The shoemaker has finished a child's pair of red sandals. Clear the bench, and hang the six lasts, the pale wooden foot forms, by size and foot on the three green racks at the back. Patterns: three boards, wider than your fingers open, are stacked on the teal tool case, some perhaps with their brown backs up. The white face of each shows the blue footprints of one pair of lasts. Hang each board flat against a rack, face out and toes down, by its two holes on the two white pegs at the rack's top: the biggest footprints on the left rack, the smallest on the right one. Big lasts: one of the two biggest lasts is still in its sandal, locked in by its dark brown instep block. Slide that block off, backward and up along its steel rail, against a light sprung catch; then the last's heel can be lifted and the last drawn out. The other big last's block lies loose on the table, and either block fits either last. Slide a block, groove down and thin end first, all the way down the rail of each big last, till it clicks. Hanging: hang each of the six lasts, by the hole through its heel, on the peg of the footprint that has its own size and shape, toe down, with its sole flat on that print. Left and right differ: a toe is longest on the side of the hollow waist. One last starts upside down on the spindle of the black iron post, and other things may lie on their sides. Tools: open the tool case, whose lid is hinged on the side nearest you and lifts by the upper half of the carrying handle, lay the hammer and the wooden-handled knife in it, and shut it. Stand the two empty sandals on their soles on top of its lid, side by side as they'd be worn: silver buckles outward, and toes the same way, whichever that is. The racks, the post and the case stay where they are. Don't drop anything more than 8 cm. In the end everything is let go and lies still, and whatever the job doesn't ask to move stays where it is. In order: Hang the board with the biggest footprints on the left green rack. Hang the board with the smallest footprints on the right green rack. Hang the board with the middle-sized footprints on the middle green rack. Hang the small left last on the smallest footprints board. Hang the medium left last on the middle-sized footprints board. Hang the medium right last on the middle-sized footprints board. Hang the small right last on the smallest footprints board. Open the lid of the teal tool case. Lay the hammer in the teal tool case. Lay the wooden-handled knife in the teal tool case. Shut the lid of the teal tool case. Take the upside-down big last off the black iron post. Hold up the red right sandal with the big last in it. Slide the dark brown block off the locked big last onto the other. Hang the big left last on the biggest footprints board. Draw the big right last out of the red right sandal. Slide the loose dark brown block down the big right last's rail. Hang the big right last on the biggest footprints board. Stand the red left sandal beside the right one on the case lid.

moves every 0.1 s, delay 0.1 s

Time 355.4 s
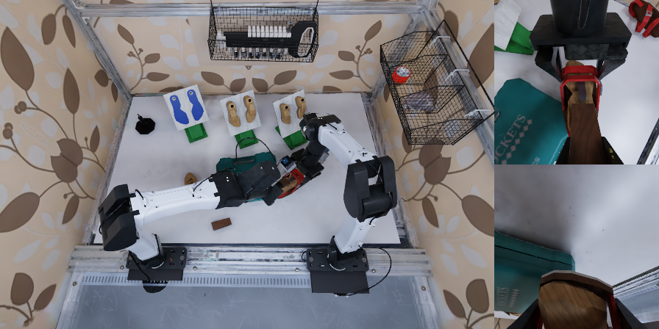C563 R537713344472593476561498421061 L520692331557571541560499420025

L491500494
L491501494
L492500494
L492500494
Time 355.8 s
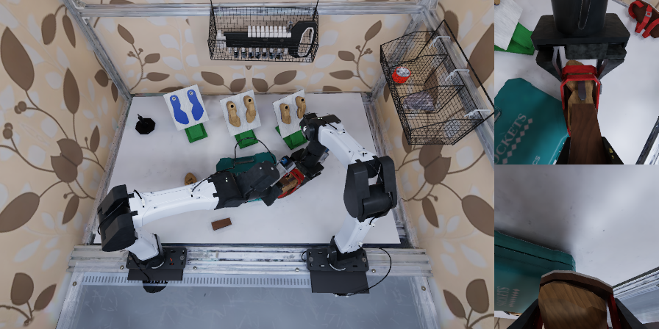C563 R537713344472593476562499421061 L519692330557571541560499420025

L493499495
L495499498
L497500500
hold
